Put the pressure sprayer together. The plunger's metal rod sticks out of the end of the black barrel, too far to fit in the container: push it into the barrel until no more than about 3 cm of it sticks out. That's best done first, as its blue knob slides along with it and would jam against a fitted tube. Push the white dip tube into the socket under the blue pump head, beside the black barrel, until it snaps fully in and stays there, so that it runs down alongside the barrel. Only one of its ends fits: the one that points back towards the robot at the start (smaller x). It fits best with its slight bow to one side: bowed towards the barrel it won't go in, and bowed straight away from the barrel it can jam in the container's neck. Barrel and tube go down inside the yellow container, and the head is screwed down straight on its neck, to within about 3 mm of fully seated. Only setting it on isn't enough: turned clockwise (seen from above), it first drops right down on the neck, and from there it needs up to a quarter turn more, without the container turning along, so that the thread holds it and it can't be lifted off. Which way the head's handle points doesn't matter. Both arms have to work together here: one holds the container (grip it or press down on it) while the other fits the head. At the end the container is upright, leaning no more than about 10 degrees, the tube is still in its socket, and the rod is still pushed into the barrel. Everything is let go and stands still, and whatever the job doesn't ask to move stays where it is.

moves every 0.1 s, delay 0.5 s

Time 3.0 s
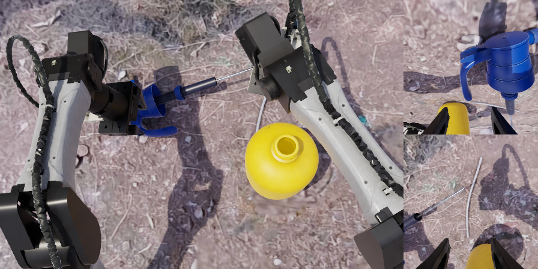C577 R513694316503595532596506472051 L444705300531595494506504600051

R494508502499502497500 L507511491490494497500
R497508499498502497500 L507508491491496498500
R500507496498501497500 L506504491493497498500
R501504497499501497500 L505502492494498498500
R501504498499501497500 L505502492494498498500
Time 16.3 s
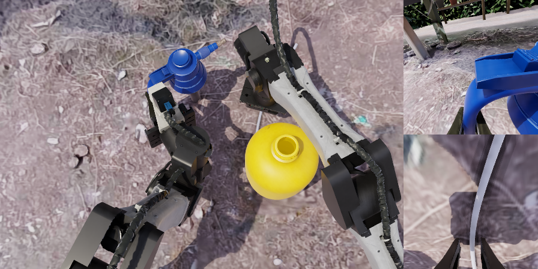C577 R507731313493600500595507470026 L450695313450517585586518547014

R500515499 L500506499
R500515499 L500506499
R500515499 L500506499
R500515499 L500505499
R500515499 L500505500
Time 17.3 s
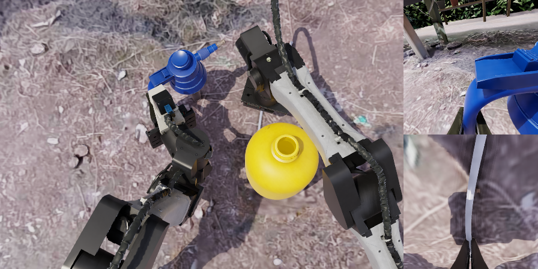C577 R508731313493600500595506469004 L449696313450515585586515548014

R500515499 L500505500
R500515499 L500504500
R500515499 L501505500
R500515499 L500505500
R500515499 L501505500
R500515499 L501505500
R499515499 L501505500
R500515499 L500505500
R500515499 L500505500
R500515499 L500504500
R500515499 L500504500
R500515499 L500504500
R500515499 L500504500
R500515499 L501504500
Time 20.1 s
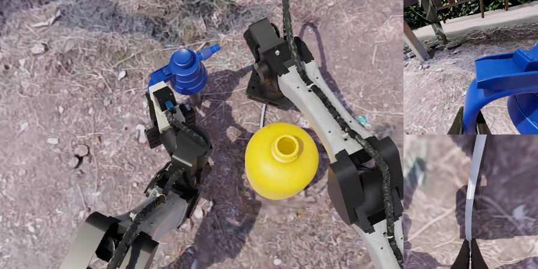C577 R511730317489599500594511466004 L451691313452518586587520545014

R529439489498519522497 L532433501515509489490
R528439487498519522497 L533434499515509489490
R524440484499518521497 L533437496515509488490
R521441484499516521497 L532439494515508488490
R513450485500512518497 L524445494514506488490
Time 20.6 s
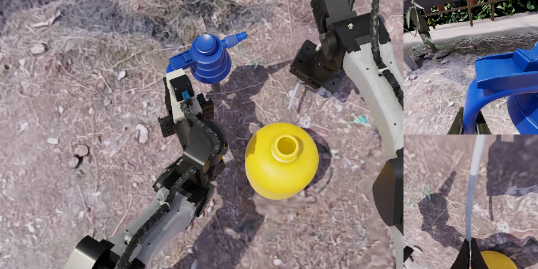C577 R530710321468595504577529444004 L464678316463514592593514535014

R511452482499512518497 L524446492514506488490
R512453478498513518497 L525445489514506487490
R509456479499511516497 L522446490514506486490
R510452477500512517497 L524444487515506485490
R509451474500512519497 L524443485515506484490
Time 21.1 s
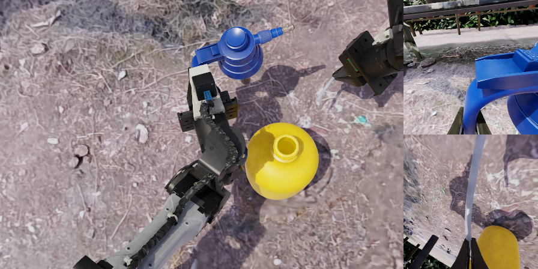C577 R543695317450586511555541427004 L478667314475509596597507524014

R505458477499510517497 L520445486514505484490
R506456475499511518497 L523444482515506482490
R505456471498512520497 L523443480516505480490
R501462474499509517497 L517446483515504481490
R502459472499510519497 L520447480515504480490
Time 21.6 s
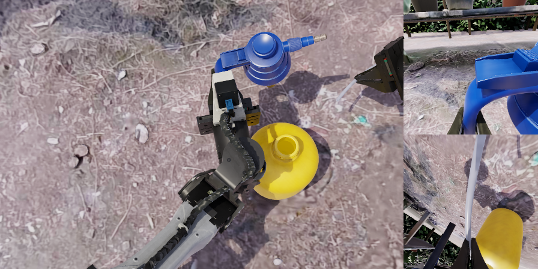C577 R550685310437576515535546418004 L488663311484507599599504515014

R500457469499510521497 L521448478515504479490
R498465473499508517497 L513450482514502480490
R498464473499509517497 L515453481513504480490
R496466475499508517497 L512457482511503481490
R496468473498508518497 L513460482511503481490
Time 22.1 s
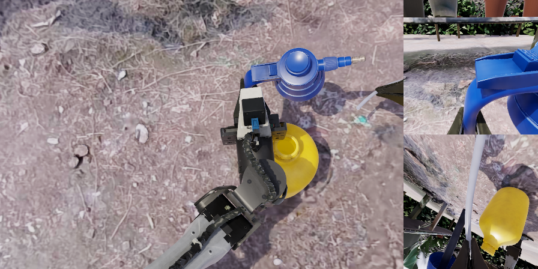C577 R555675302427564523515547413004 L500660304495503600600499505014

R497472481500506514497 L509463485510502483490
R496474483500505512497 L507465487509502483490
R495476483500504511497 L504469490508501485490
R495478482500504511497 L504471490507501486490
R496478483500504510497 L505473490507501486490
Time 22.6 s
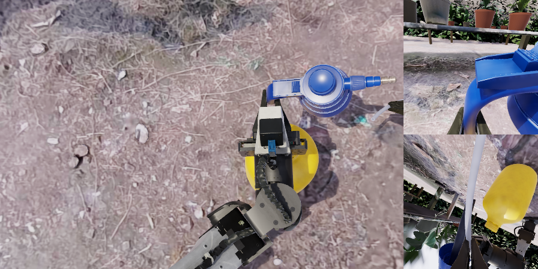C577 R556668293420553528498544410004 L508656298501498600600492499014

R496478485501504510497 L505474491506501487490
R496479486501503509497 L504475492506501487490
R496480486500503509497 L504475493506501487490
R496480486500503509497 L503474493506501487490
R495482487500503507497 L502474494506501488490
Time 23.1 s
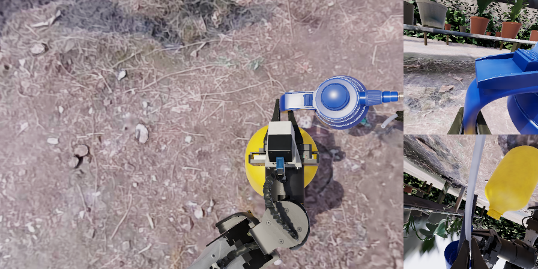C577 R556664288416544532488542410004 L512652294504494600599486495014

R495484489501502506497 L500474496506500488490
R495485492501501505497 L498475498505500488490
R496486494502501504497 L497476498505500489490
R496487494502501504497 L498475498505500490490
R496487494501501503497 L498475498505500489490
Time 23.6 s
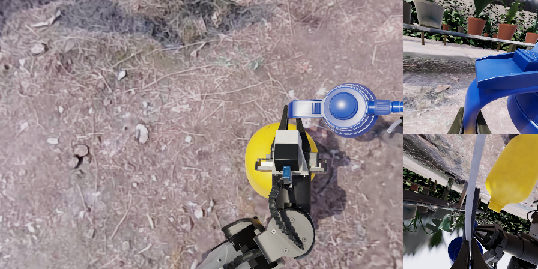C577 R556662285415539534482540410004 L515652291506492600598484493014

R496487494502501503497 L498475498505500490490
R497487494502501503497 L498476498505500490490
R497487494502501503497 L498475498505500490490
R497487494502501503497 L498476498505500490490
R497487494502501503497 L498476498505500490490
R496487494502501503497 L498476498505500490490
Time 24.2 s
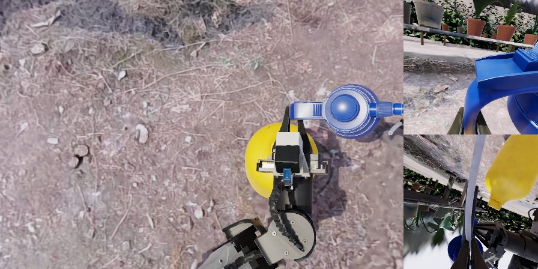C577 R556661285414538535480539410004 L515652291506492599598483493014

R496487494502501503497 L498476498505500490490
R497488495502500503497 L498476499505500490490
R498490496 L498478499504500491490
R498492497 L498481499503500492490
R498492497 L498485499502500494490
R498492498 L498486499502500494490
R498492498 L498486498502500495490
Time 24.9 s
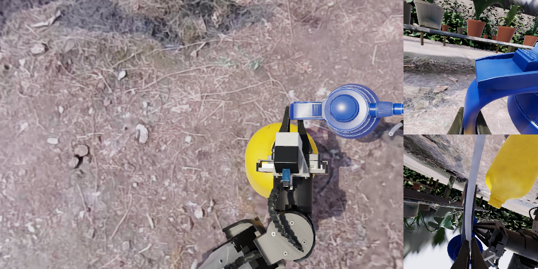C577 R556660284414537535480539410004 L515651291505490599598481493014

R498492498 L498486498502500495490
R498492498 L498486498502500495490
R498492498 L498486499502501495490
R498493498 L498486499502501495490
R499494498 L498486499502501495490
R499495498 L498486499502501495490
R500495499 L498486499502501495490
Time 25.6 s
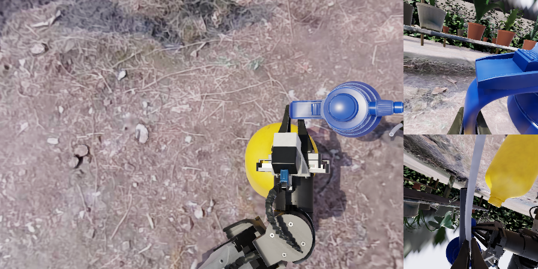C577 R556660284414536535479538410004 L515650291505489599597479493014

R500496499 L498487499502501496490
R500496499 L498488499502500496490
R500496499 L498488499502500496490
R494498507501496500497 L498488499502500496490
R489500515500492502497 L498489499502500497490
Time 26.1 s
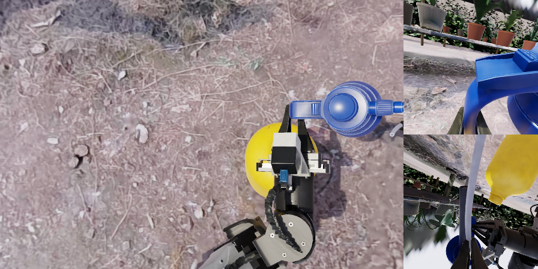C577 R555659283413535535479538410004 L515649291505489599597478493014

R485501524500492502497 L498490498502500497490
R481505526498494502497 L498491498501500497490
R485505518498497501497 L498492499
R488496513 L498493499
R491491511 L498493499
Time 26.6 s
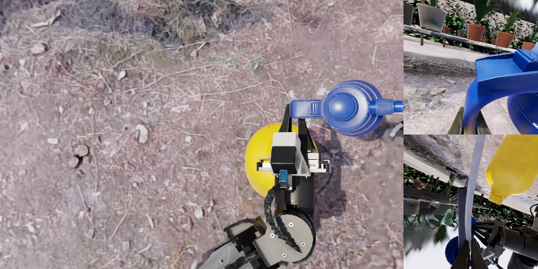C577 R555658284413535535480539410004 L515649291505489599597477493014

R490487508 L498493499
R489484504 L498493499
R489481501 L498493499
R489479499 L498494499
R492483499 L498494499
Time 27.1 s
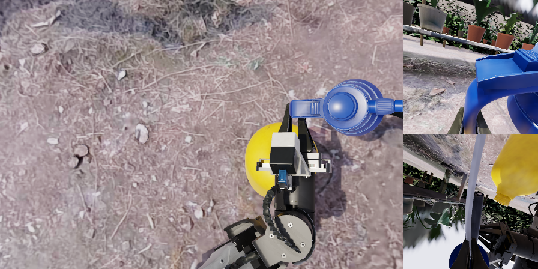C577 R550658291410533529485538409004 L515648291505488599597475493014

R495489500 L498495499
R497496501 L499496499
R497498502 L499497499
R497498502 L499497499
R497498502 L499497499
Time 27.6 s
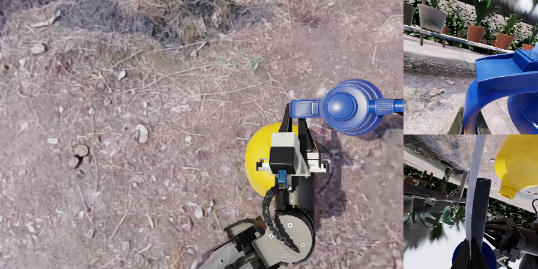C577 R546652291410533528484537408004 L515647291504488599596475492014

R497498502 L499497499
R497498502 L499497499
R498498501 L499497499
R499498501
hold
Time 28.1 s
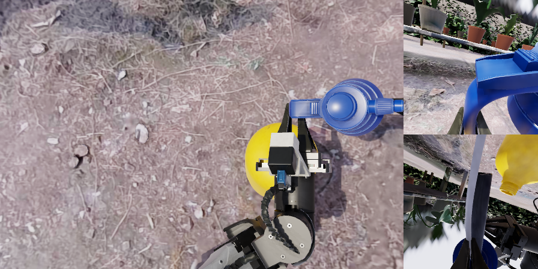C577 R546652290410533529484536408004 L515647291504488599596474493014

L501502500
L501502500
L501502500
L501502500
L501502501
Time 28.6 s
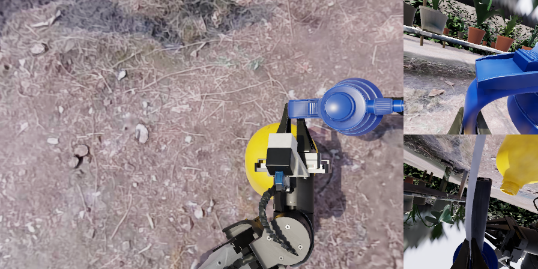C577 R545651291410533528484536408004 L515646290504487599596473492014

L501502501
hold
hold
hold
hold
